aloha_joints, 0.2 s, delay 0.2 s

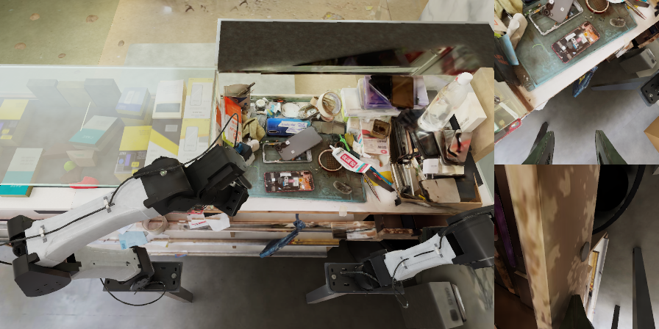R joints -77 101 35 -18 -26 11, 127 -535 -51, 45 1 -90, -89 -5 -44, 0. L joints -62 72 76 -62 -5 -28, 155 43 236, 32 -43 -85, -57 -80 19, 40. Camera -118 25 887, 47 0 -88, 1 -100 1
[-1.090, 1.262, 1.329, -1.080, -0.085, -0.497, 0.43, -1.343, 1.767, 0.609, -0.308, -0.452, 0.196, 0.00]

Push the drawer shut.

[-1.090, 1.262, 1.329, -1.080, -0.085, -0.497, 0.44, -1.159, 1.766, 0.641, -0.222, -0.475, 0.474, 0.00]
